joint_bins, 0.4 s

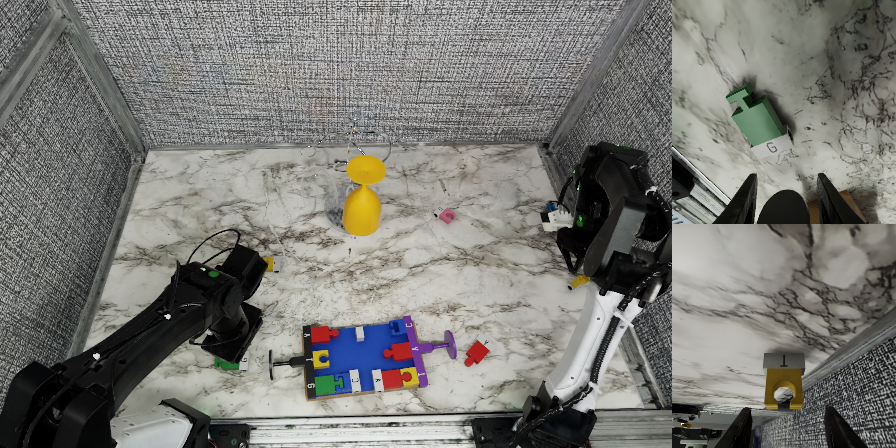R joints -22 133 113 -90 17 -41, 325 -490 65, -41 -15 -90, 36 -93 -1, 49. L joints -25 73 44 -62 1 -90, 164 223 65, -2 -1 -100, 90 -43 -2, 40. Camera -92 49 844, 57 -1 -82, -2 -100 0

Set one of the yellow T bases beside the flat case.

128 128 128 128 128 128 137 143 116 113 130 127 94 109
